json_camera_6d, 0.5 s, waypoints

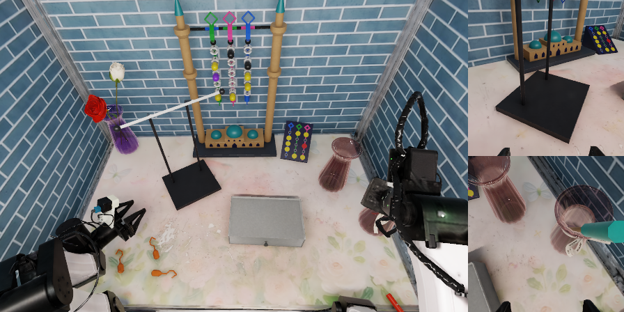R 357 97 589, 36 5 93, 86 37 -35, 50. L -316 168 805, 58 -55 60, 82 38 -43, 55. Camera 847, -3 -65 -76
{"right": {"position": [0.357, 0.097, 0.589], "rotation": [0.361, -0.928, -0.090, 0.860, 0.369, -0.353], "gripper": 0.050}, "left": {"position": [-0.316, 0.168, 0.805], "rotation": [-0.007, -0.741, -0.672, 0.817, 0.383, -0.431], "gripper": 0.055}}

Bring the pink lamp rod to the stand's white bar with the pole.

{"right": {"position": [0.422, 0.114, 0.592], "rotation": [0.402, -0.912, -0.084, 0.831, 0.402, -0.385], "gripper": 0.050}, "left": {"position": [-0.349, 0.134, 0.838], "rotation": [-0.037, -0.658, -0.752, 0.658, 0.551, -0.514], "gripper": 0.056}}
